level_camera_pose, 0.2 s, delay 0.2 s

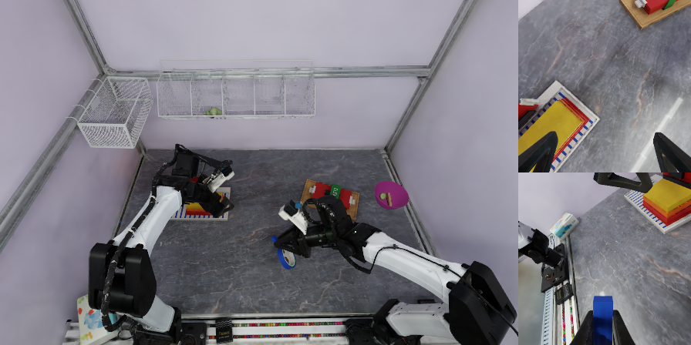R 65 719 330, -89 46 4, 27 45 85, 15. L -115 716 484, 51 77 39, 64 -3 -77, 92. Camera 894, 1 77 64, 100 -1 0
R516680332411546504527545585015 L471679371551577539564497423092

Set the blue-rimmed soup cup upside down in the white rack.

R522659343402504521518565574000 L489660364585534540552450431093
